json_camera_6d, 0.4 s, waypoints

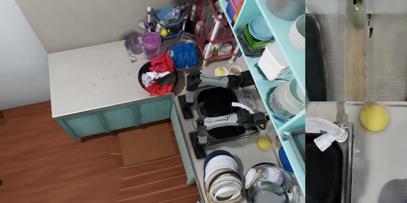R 606 159 1586, 46 27 85, 25 87 -42, 92. L 734 -158 1612, 97 -24 4, 24 88 -40, 16. Camera 1964, 0 -43 -90
{"right": {"position": [0.606, 0.159, 1.586], "rotation": [0.850, -0.407, -0.336, 0.254, 0.873, -0.416], "gripper": 0.092}, "left": {"position": [0.734, -0.158, 1.612], "rotation": [-0.059, -0.402, -0.914, 0.240, 0.883, -0.404], "gripper": 0.016}}

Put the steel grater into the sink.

{"right": {"position": [0.606, 0.159, 1.586], "rotation": [0.849, -0.407, -0.336, 0.254, 0.873, -0.416], "gripper": 0.092}, "left": {"position": [0.655, -0.150, 1.754], "rotation": [0.327, -0.545, -0.772, 0.405, 0.819, -0.407], "gripper": 0.000}}
